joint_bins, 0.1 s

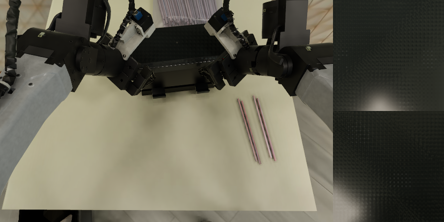R joints 7 97 76 -32 -23 -32, 430 -116 170, 51 45 -73, 70 -71 6, 91. L joints -13 98 82 -42 21 25, 406 71 178, 40 -47 -79, -72 -70 5, 91. Camera 111 28 641, 37 -5 -93, -3 -100 4

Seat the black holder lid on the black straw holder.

124 132 137 119 127 120 250 128 126 124 130 122 123 249
